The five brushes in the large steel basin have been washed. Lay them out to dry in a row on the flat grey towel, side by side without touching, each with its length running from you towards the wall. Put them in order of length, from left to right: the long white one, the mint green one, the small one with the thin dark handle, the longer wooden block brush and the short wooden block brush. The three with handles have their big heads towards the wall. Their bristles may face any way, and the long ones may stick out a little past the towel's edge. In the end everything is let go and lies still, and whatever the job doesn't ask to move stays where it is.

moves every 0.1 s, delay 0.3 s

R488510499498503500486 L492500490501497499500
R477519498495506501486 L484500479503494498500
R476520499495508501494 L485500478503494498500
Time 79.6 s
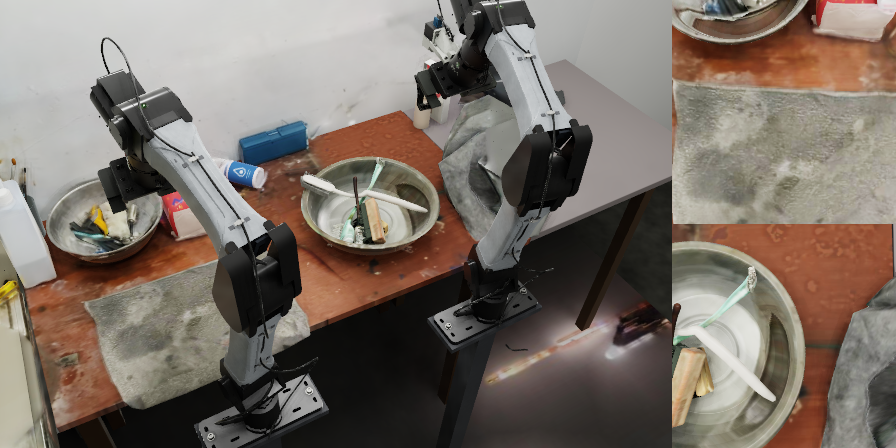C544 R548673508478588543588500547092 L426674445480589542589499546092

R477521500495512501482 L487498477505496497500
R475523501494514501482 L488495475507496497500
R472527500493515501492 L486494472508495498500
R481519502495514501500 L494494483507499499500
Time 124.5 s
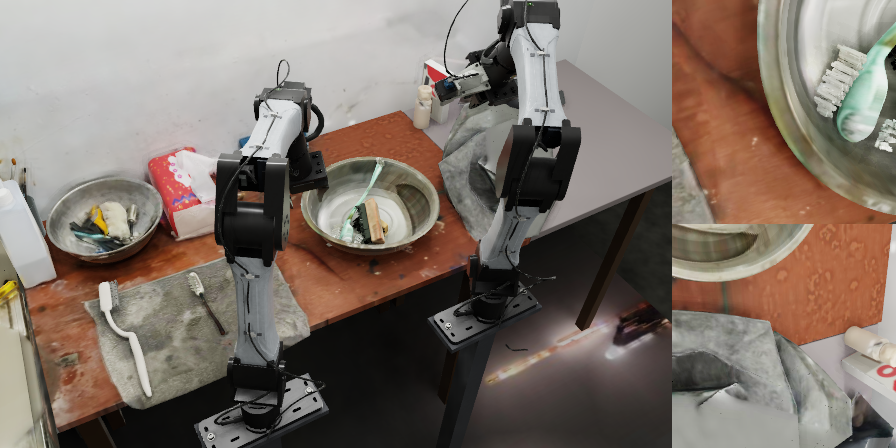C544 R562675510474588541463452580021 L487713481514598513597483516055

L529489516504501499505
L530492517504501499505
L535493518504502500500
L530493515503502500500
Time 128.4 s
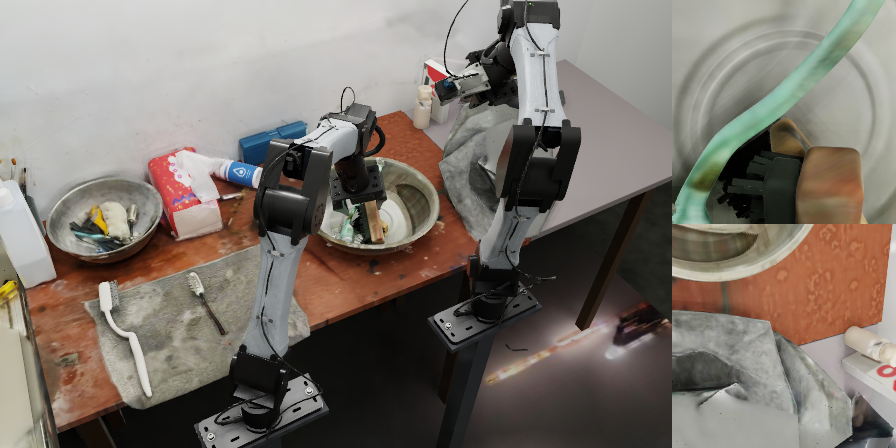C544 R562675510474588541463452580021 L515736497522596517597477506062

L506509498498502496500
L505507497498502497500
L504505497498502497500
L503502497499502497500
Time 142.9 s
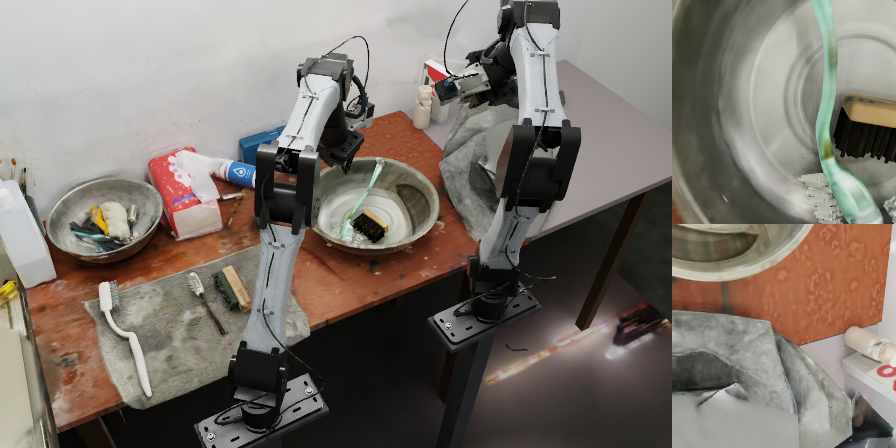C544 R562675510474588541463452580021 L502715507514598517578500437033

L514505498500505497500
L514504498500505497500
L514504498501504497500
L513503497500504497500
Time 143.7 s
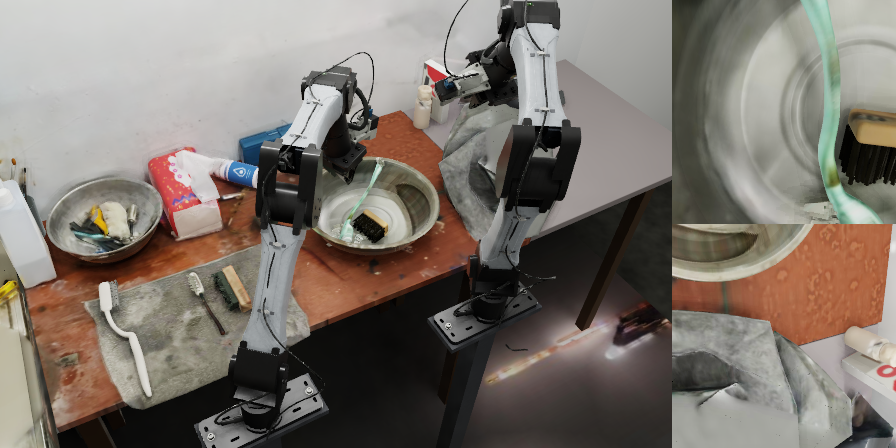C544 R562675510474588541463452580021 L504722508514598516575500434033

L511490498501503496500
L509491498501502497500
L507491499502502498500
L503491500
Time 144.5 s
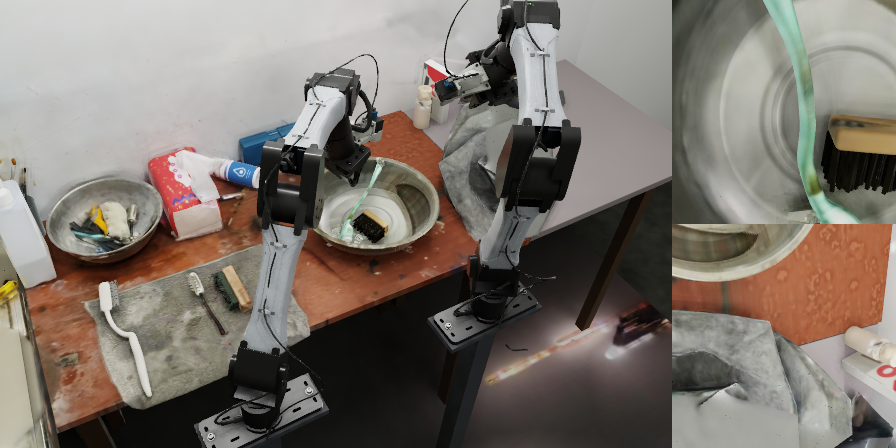C544 R562675510474588541463452580021 L507723507517598514573497432033

L499493501
L500495501
L500498501
hold
hold
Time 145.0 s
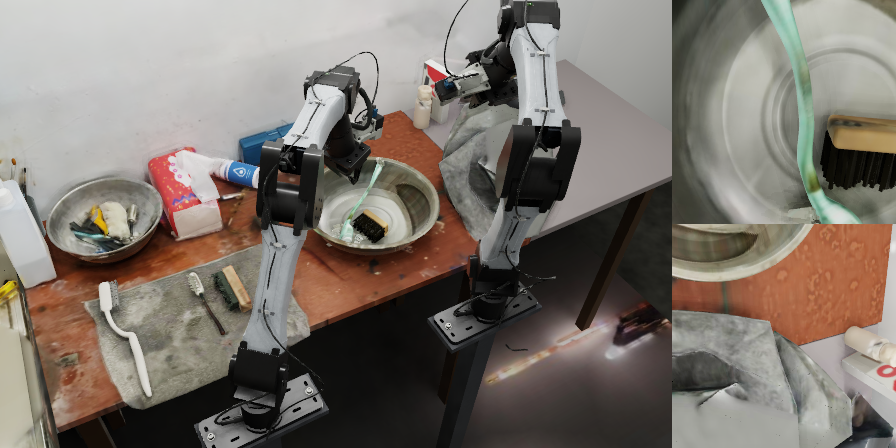C544 R562675510474588541463452580021 L507721507517597516573498432033

L504512503501498497500
L509524505503497494500
L511537501500497492500
L511542494495498492500
L511540493494498493500
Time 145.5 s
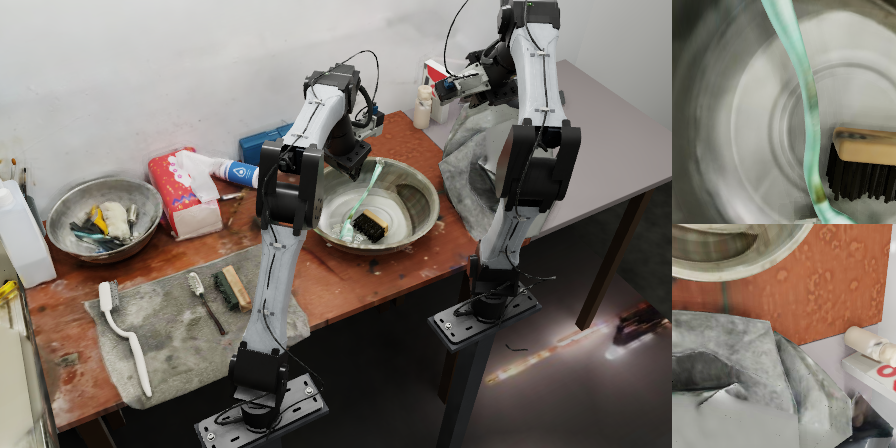C544 R562675510474588541463452580021 L508721510519596521573500432033

L509532494494498494500
L508530493494498495500
L507530494493498496500
L506532492492499497500
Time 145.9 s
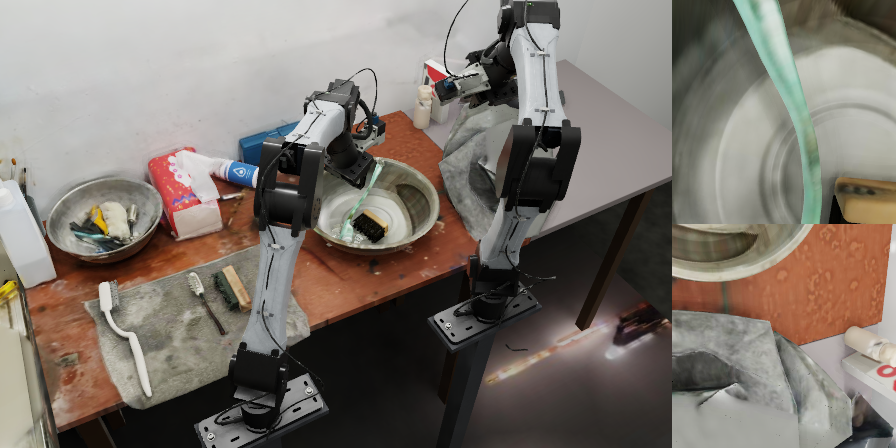C544 R562675510474588541463452580021 L511730512527593524573496432033

L505532493492499497500
L505536493492499498500
L504539492491499498500
L503543491490499499500
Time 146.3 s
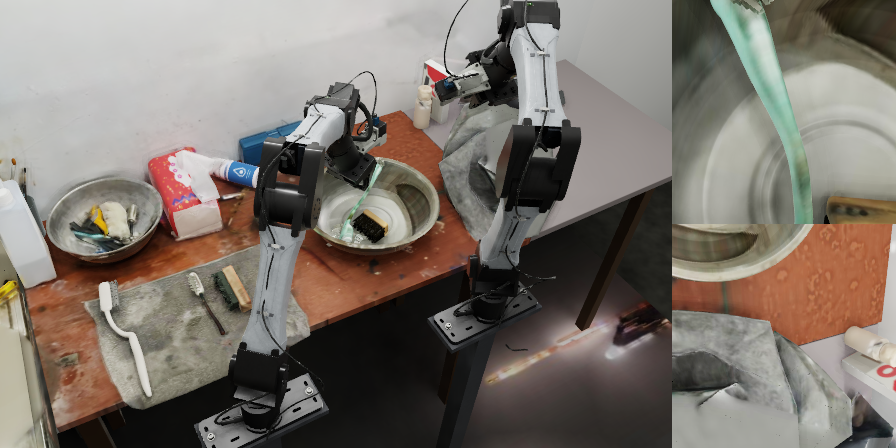C544 R562675510474588541463452580021 L513730513531592525573494432033

L503545491490499499500
L502544490490499500500
L501542489489499500500
L500539489490499500500
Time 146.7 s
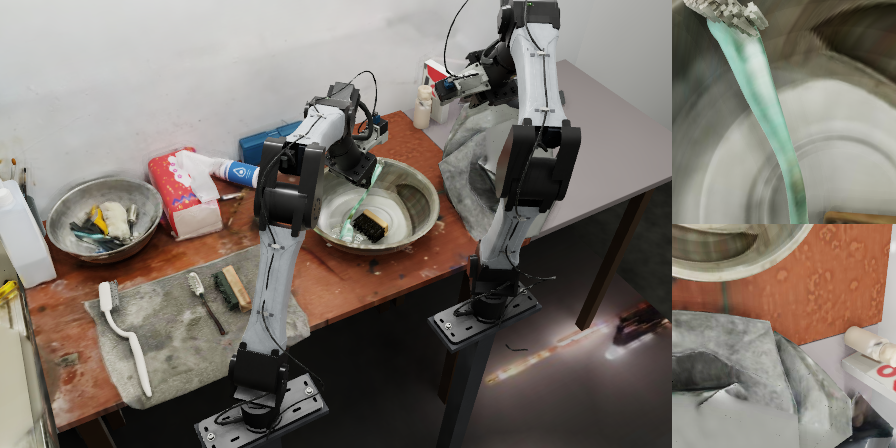C544 R562675510474588541463452580021 L515731514533591526573493432033

L500538490490498500500
L499537490490498501500
L499537490490498501500
L499533490492499501500
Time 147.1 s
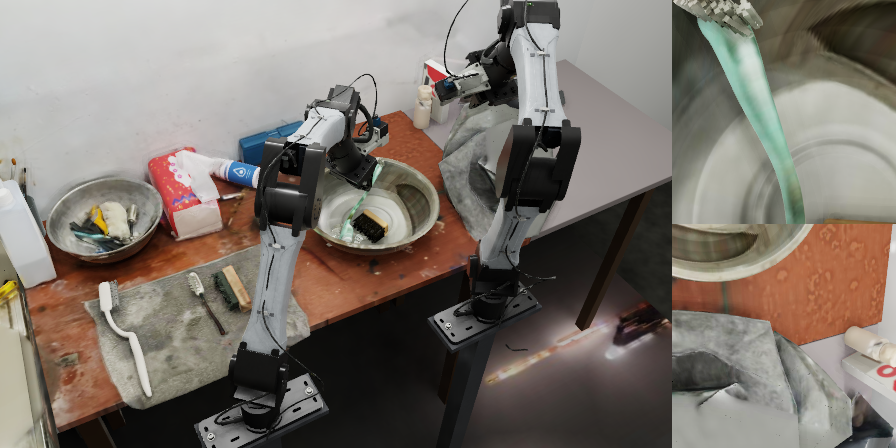C544 R562675510474588541463452580021 L515732514534591526572492431033

L499520493495499501500
L500506498
L501498501
L501497502
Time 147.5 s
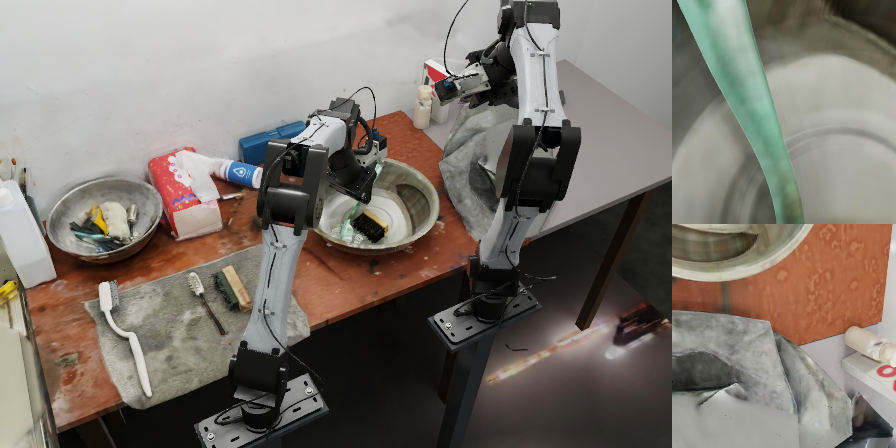C544 R562675510474588541463452580021 L515742510532593518574487433033

L501497502
L501497502
L500497502
L500498502
L500498502
L500498502
L500497502
L500498502
L500498502501500500495
L500498502501500500495
L500498502501500500492
L500498502501500500492
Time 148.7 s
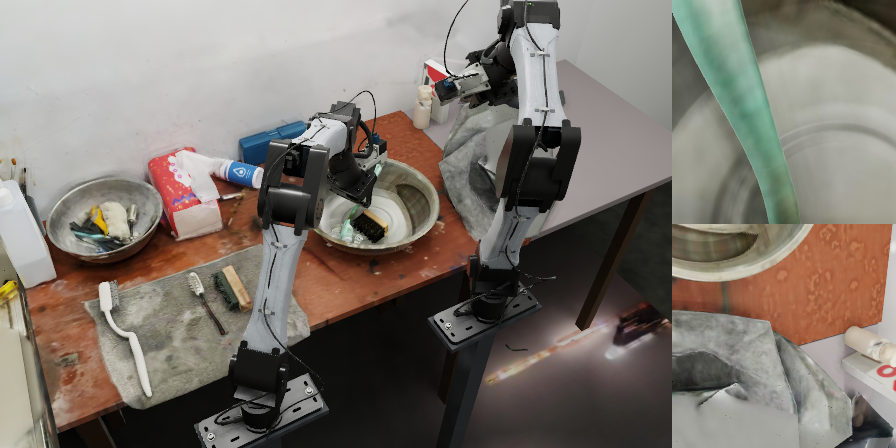C544 R562675510474588541463452580021 L515742510532593518574487434032

L500498501501500500492
L500498501500500500492
L500499500500500500492
L500499500500500500492
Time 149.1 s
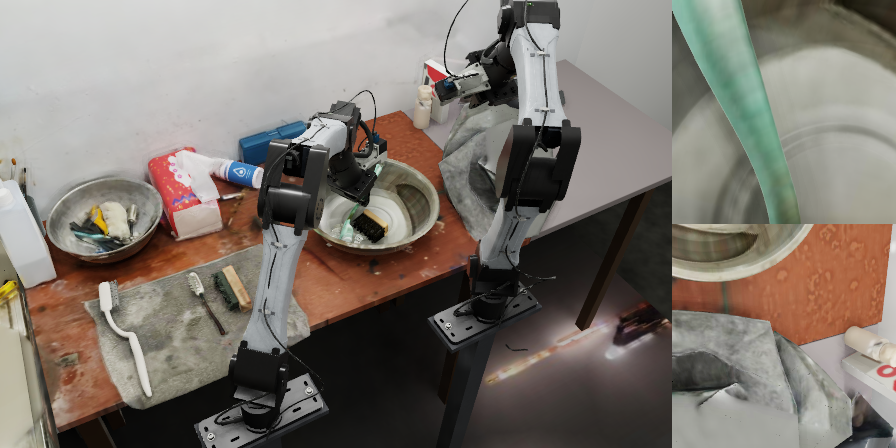C544 R562675510474588541463452580021 L515741511533593518574487434021

L499502498499500500494
L498502498499500500495
L498502499499500500495
L498502499499500500495
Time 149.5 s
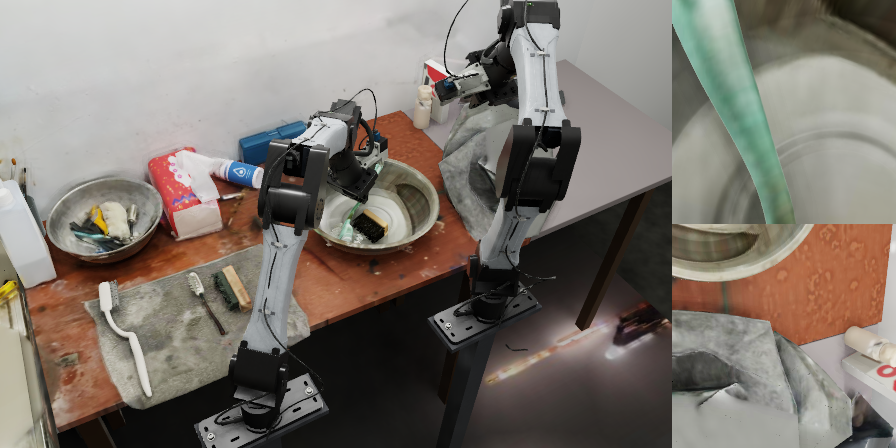C544 R562675510474588541463452580021 L516741511533592519573487433010

L498502499499500500495
L498495501500500500506
L500488502501500500500
L501478505502500499500
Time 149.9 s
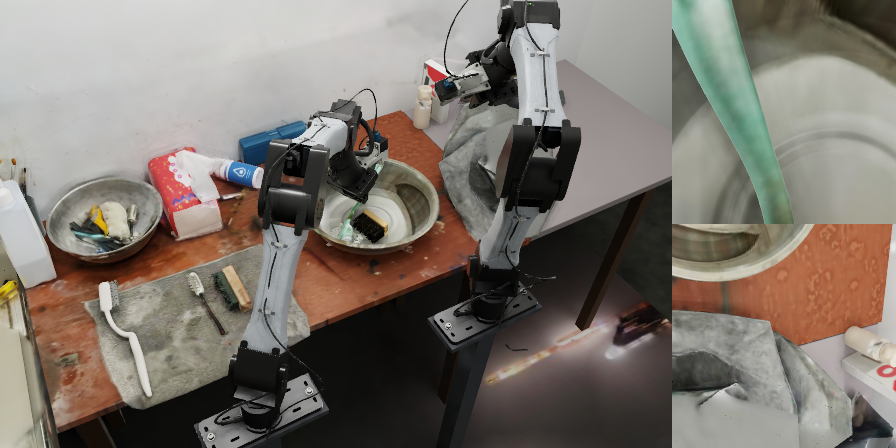C544 R562675510474588541463452580021 L516741511533592519573487433009

L501470508504500499500
L500463507503500499500
L497460503
L491456495497500501500
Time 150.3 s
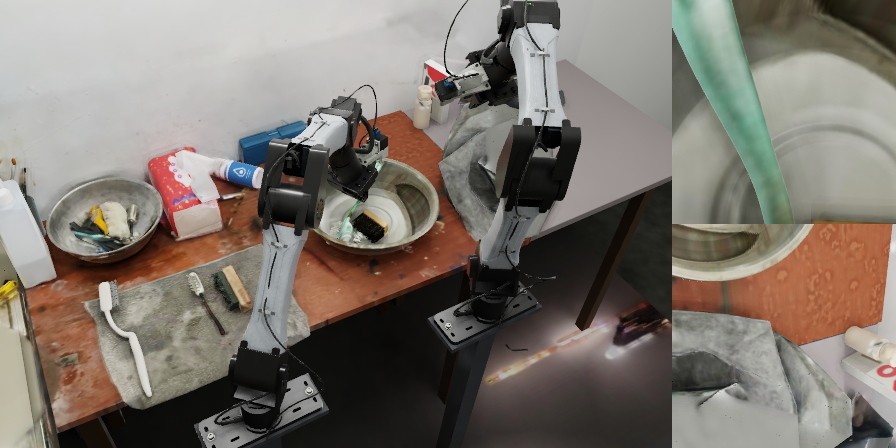C544 R562675510474588541463452580021 L515738511533593518574487433009

L486456486493501503500
L489470495497501502500
L493489505
L495503505
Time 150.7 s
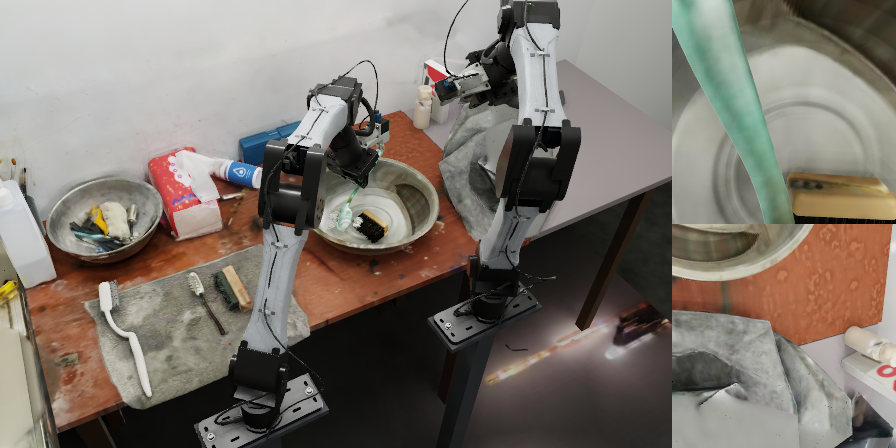C544 R562675510474588541463452580021 L514722506531595511574483435009

L496507502
L496503502
L496500503
L497500502
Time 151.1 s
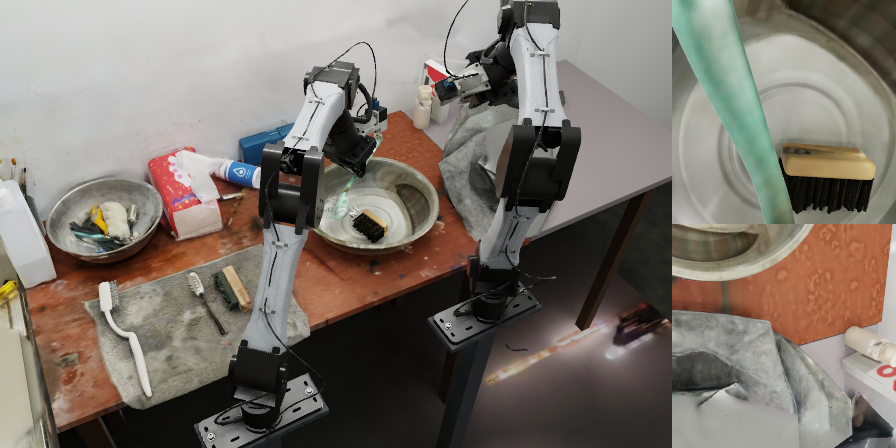C544 R562675510474588541463452580021 L513719507531595511573484434009

L498500502
hold
hold
hold
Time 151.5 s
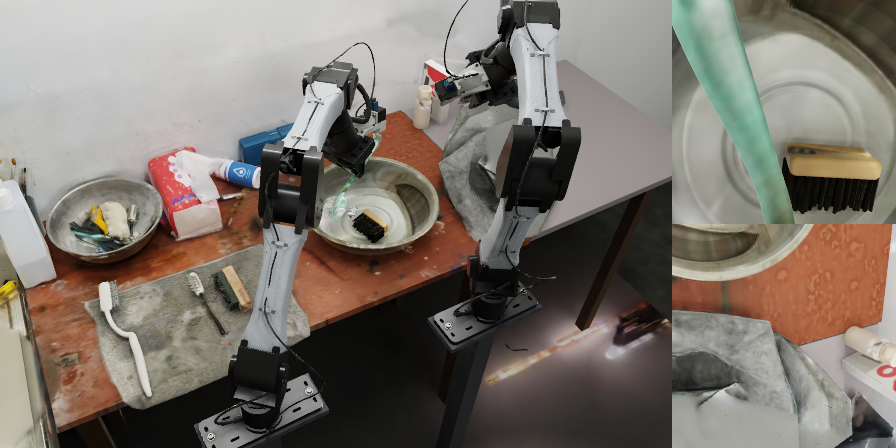C544 R562675510474588541463452580021 L512719507531595511573484434009

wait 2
L494501496498493500500
L489502491496487500500
L483502485494480500500
L479491482495476500500
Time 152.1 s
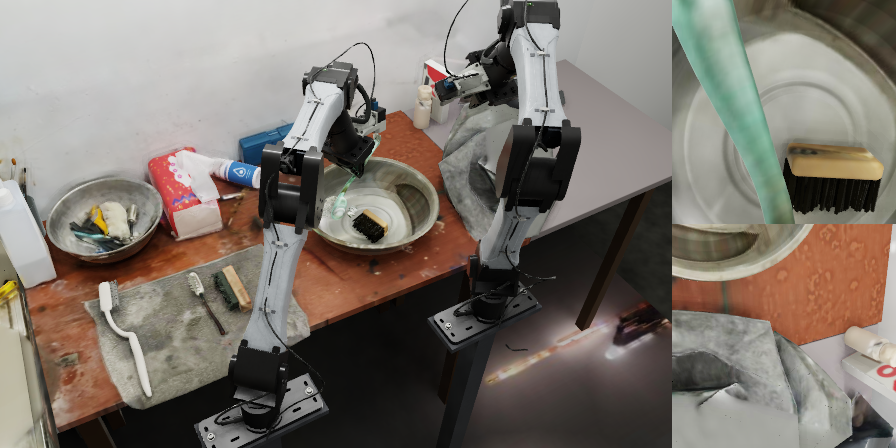C544 R562675510474588541463452580021 L512719508530595511573484434009

L479479482498473500500
L479476482499472500500
L479481481498471500500
L479487481497470500500
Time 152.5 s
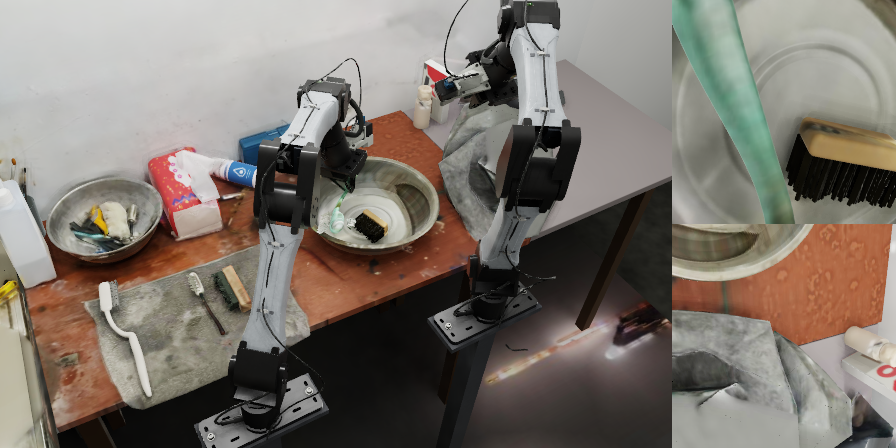C544 R562675510474588541463452580021 L506726503526596508585480451009

L478490480496470500500
L478489480496470500500
L479488481497470500500
L479488481497470500500
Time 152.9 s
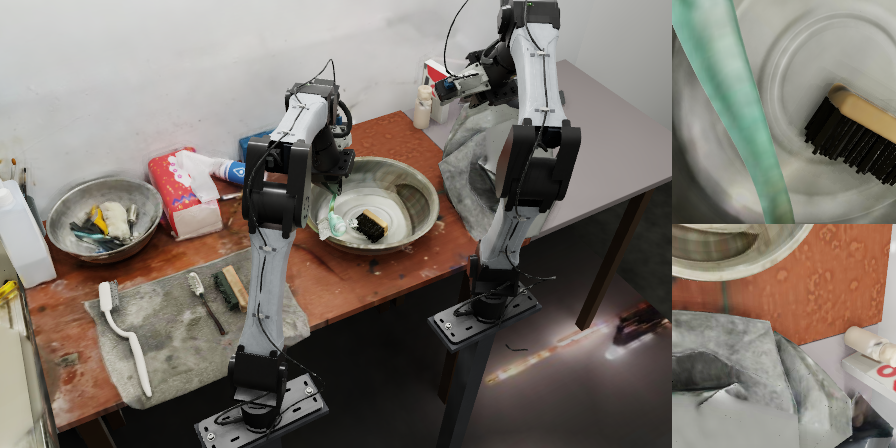C544 R562675510474588541463452580021 L499725498523597509595480477009

L479489481497470500500
L478490481497470499500
L478491481497470499500
L479491480497471499500
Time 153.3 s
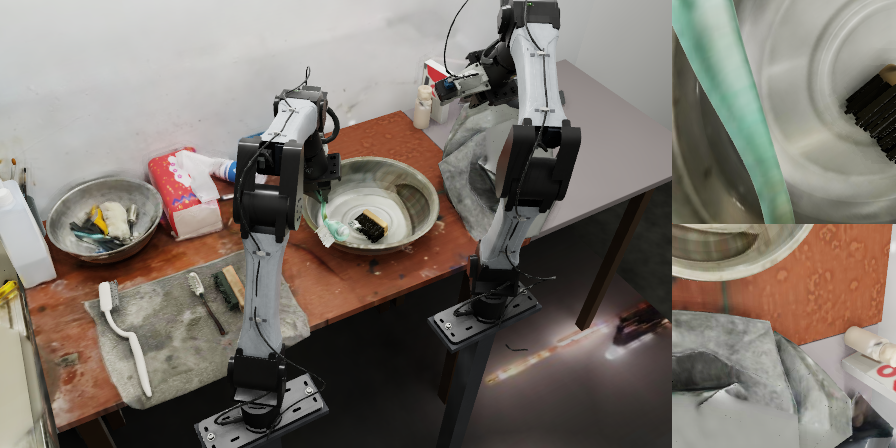C544 R562675510474588541463452580021 L494725493520598509598480501009

L480491480497471499500
L480491480496471499500
L479492480496471499500
L479493479495471500500
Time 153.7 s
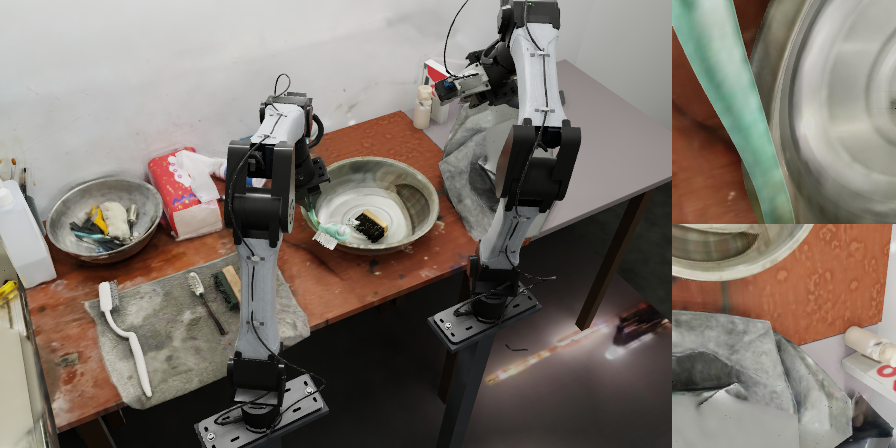C544 R562675510474588541463452580021 L486726488517598507593481533009

L480494477495471500500
L481494477494471499500
L480494476494471499500
L480494477494471499500
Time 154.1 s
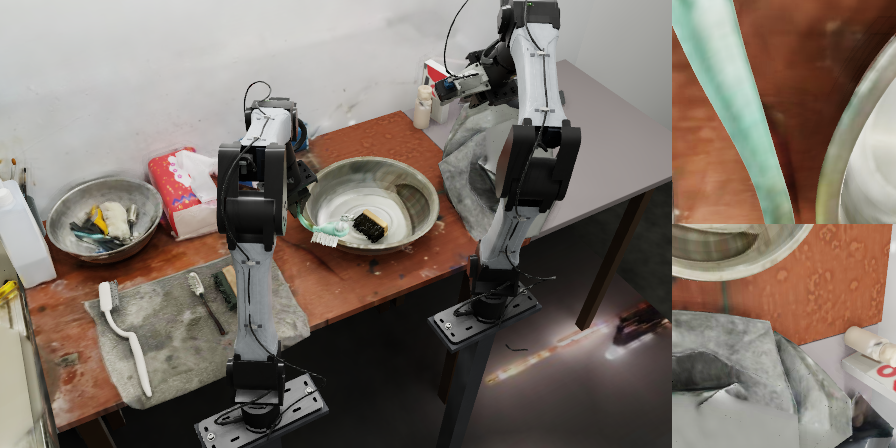C544 R562675510474588541463452580021 L479726484516598506580483557009

L481494476494472499500
L482495476494472498500
L483495476494472498500
L484495476494472498500
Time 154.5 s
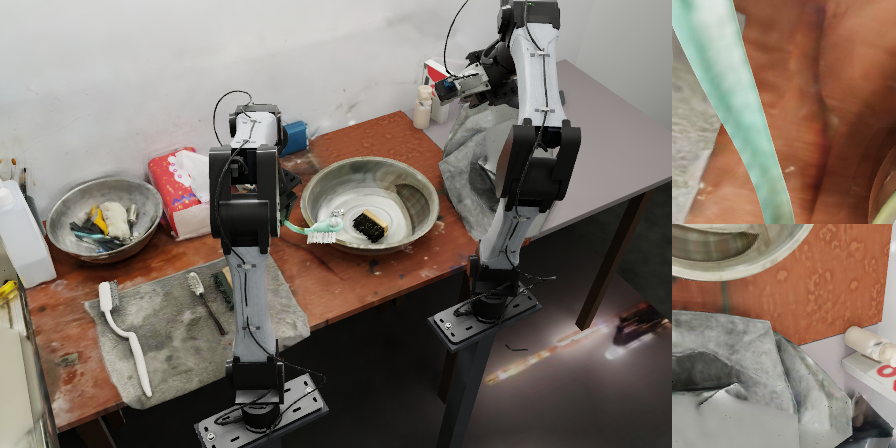C544 R562675510474588541463452580021 L473726479516599502564488576009

L484495476494472497500
L485495476494472497500
L486496476494472496500
L487496476494472496500
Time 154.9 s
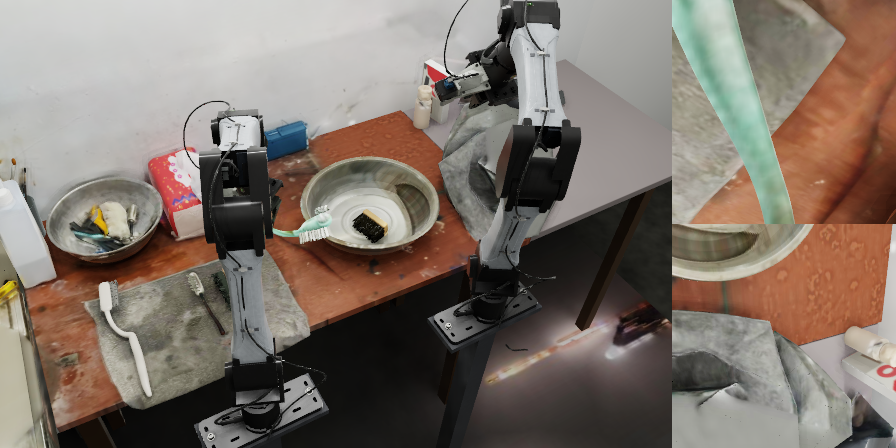C544 R562675510474588541463452580021 L464727473516599499538495592009

L488496476494472495500
L488496477494472495500
L489496477494473494500
L489496477494473494500
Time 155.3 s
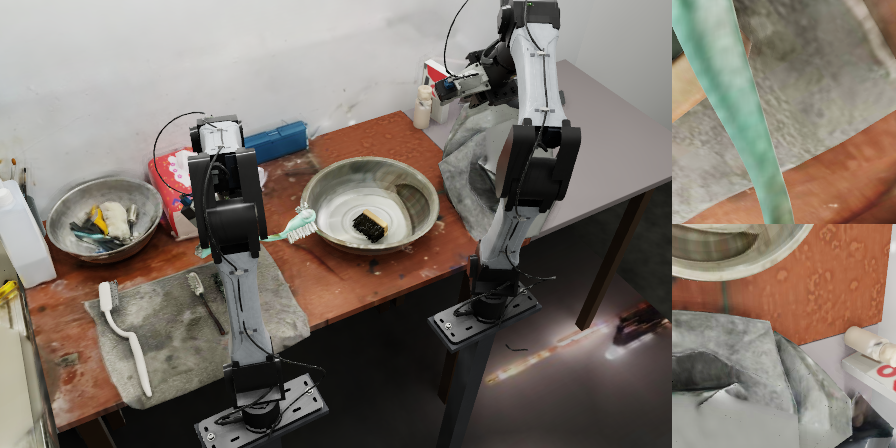C544 R562675510474588541463452580021 L457728468520598496511502599009

L489496477494473494500
L490496478494473494500
L490496478494473494500
L491496478493473494500
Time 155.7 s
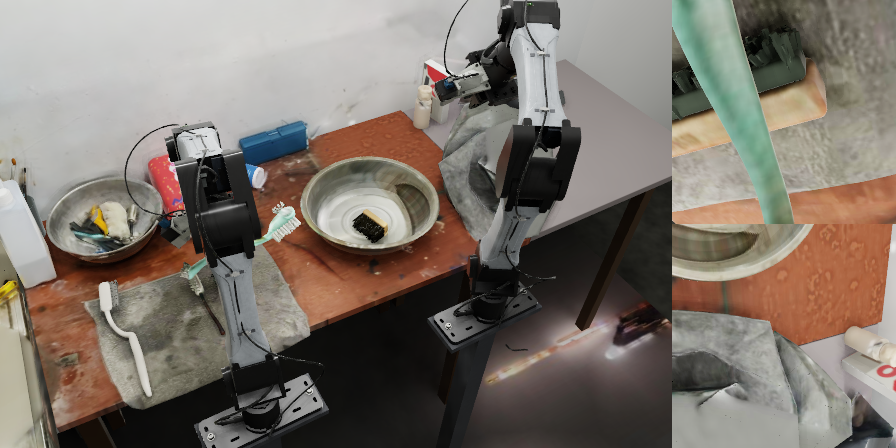C544 R562675510474588541463452580021 L451729463525597494488509599009

L491496478493473494500
L491497479494473495500
L491499479494473494500
L491499479493473494500
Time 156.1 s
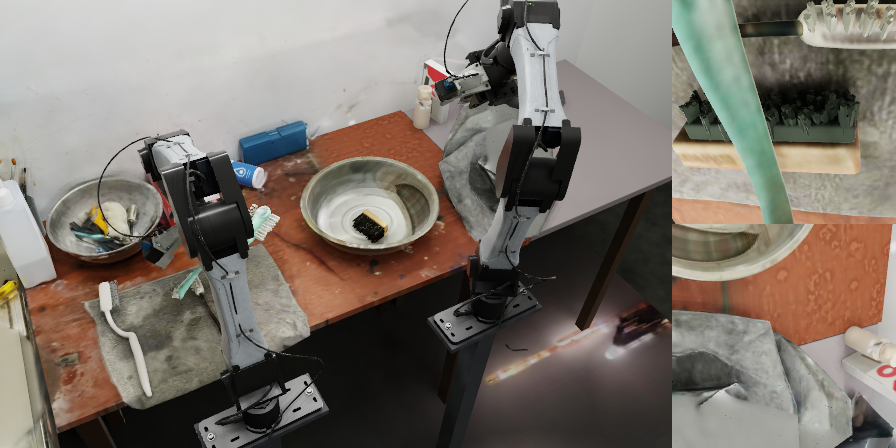C544 R562675510474588541463452580021 L444729457531595495460518590009

L491498479493473494500
L491499479493473494500
L492501479493473493500
L492502480493473492500
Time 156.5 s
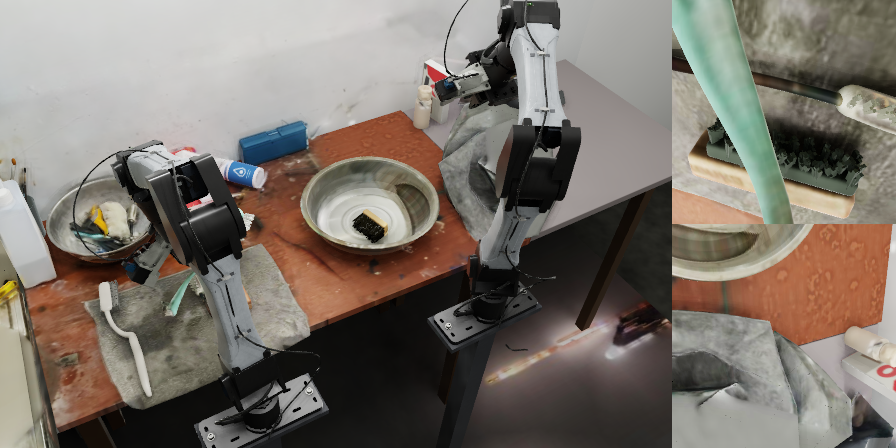C544 R562675510474588541463452580021 L437729451536593498439525575009

L493502480493473491500
L493503480493473491500
L493505481493473490500
L494506481492473489500
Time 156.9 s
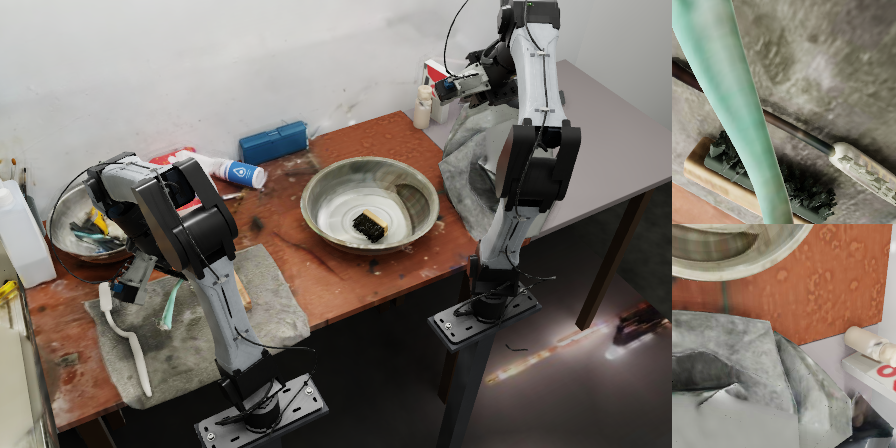C544 R562675510474588541463452580021 L431729446539592502424531557009

L494507482492473488500
L493507483492474488500
L492515485492475488500
L492521488493477490500
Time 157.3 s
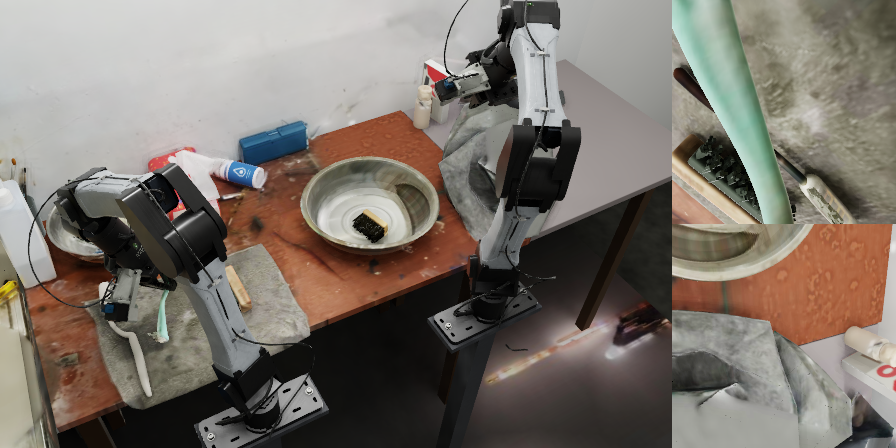C544 R562675510474588541463452580021 L425730441543590508414539533009

L496518493495482492500
L502517497497489494500
L508518499499493495500
L511520499499495495500
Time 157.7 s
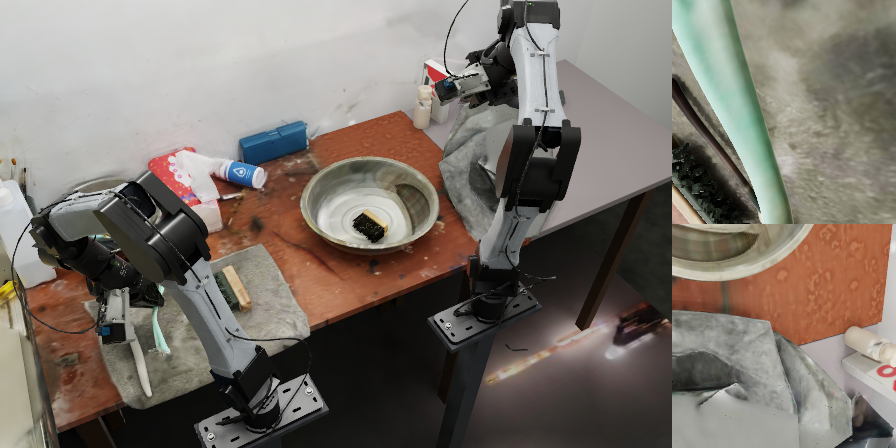C544 R562675510474588541463452580021 L419735435549586512413548509009

L512518498499496495500
L511515498499497496500
L511513498499497496500
L511512498499497495500
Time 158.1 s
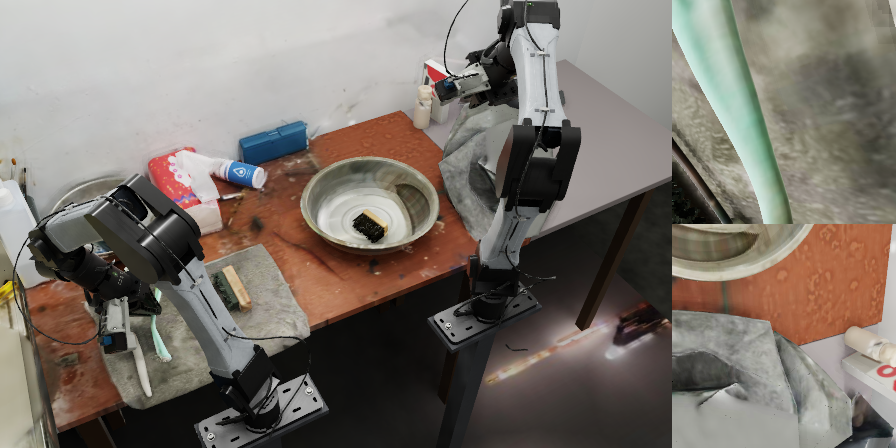C544 R562675510474588541463452580021 L418740435549586514413549504009

L511512498498497495500
L511512498499497496500
L511510498499497496500
L511507498499497496500
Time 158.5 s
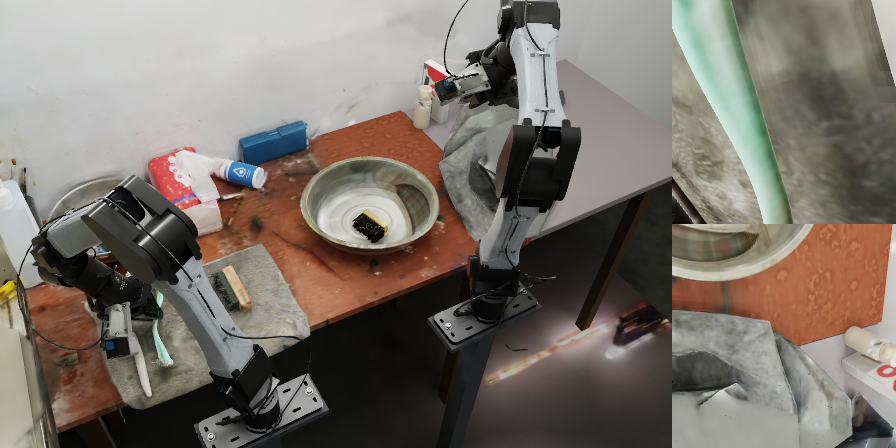C544 R562675510474588541463452580021 L418743435549586514413549504009

L511505498499497496500
L511504498499497496500
L511503498499497496500
L511503498499497496500
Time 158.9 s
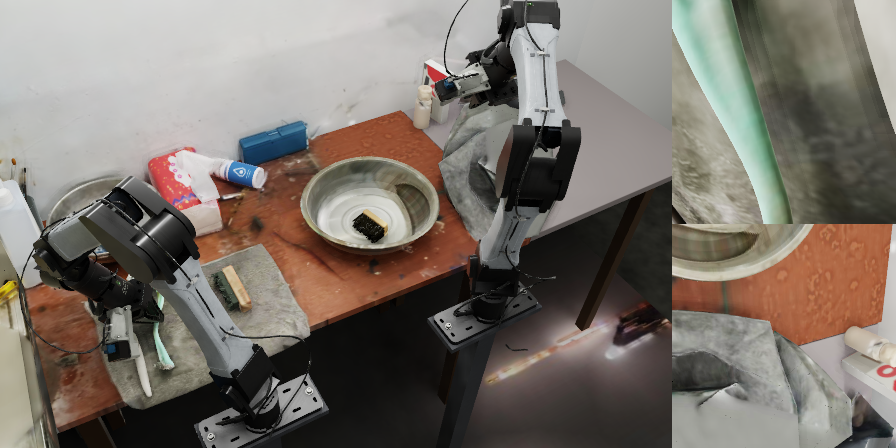C544 R562675510474588541463452580021 L418745435549586514413549504009

L508502499499497497500
L505501500
L502500501
hold
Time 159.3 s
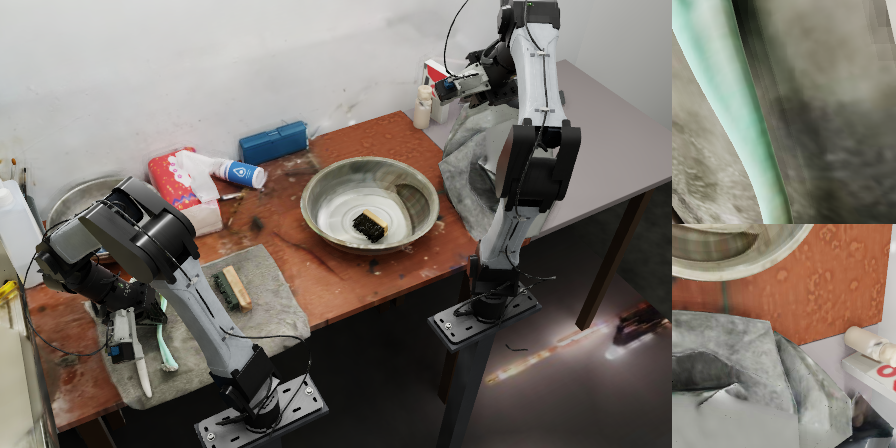C544 R562675510474588541463452580021 L420746434551585514414551502009

hold
hold
L500499501500501500514
L500499501500501500513
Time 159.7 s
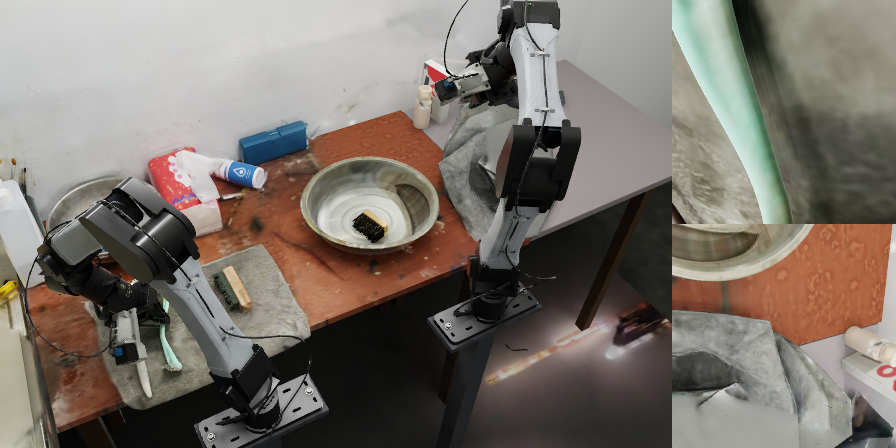C544 R562675510474588541463452580021 L421746434552584515415552500009

L500499500500501500508
hold
hold
hold
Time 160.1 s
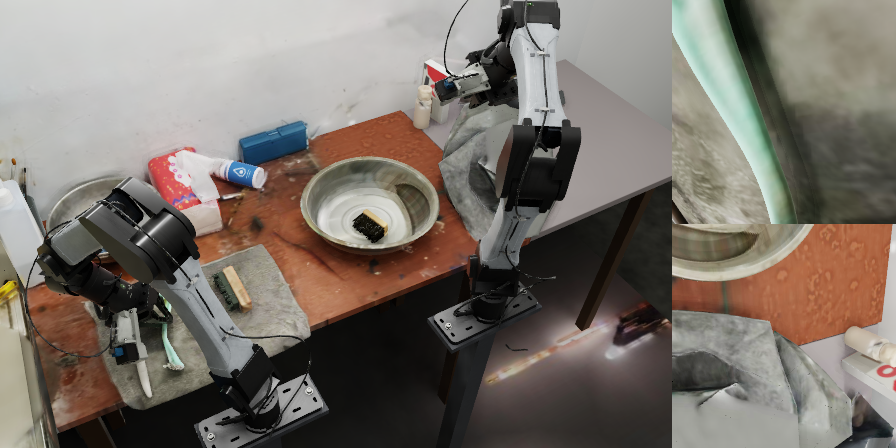C544 R562675510474588541463452580021 L421746435552584515415552501021

L493493500501501502500
L486486499502501503500
L477476499502501504500
L470469498502501505500
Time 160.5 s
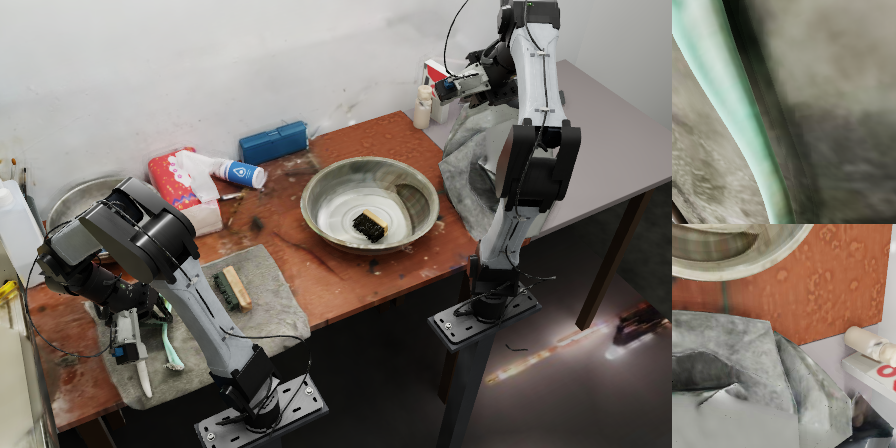C544 R562675510474588541463452580021 L421746434552584515415553501021

L477469501504505507500
L487472504505509509500
L507479510507515510500
L519480516510520513500
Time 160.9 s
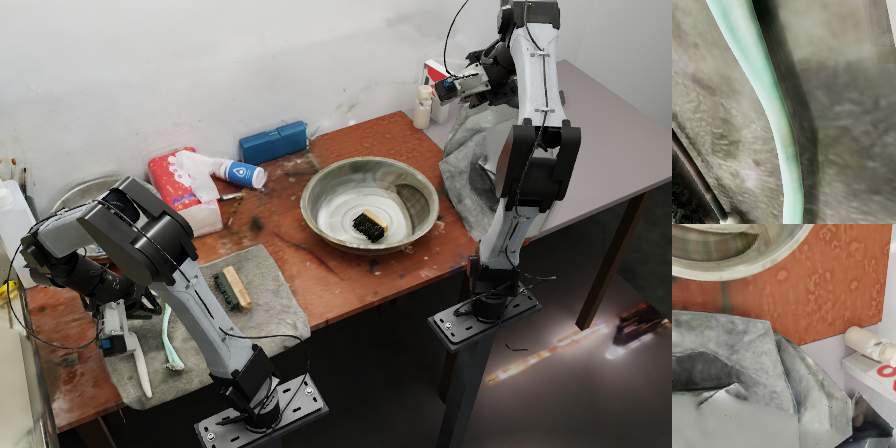C544 R562675510474588541463452580021 L415737435551584517414552502021

L518484514508517511500
L524488513508517509500
L528491514508518509500
L523492511507515507500
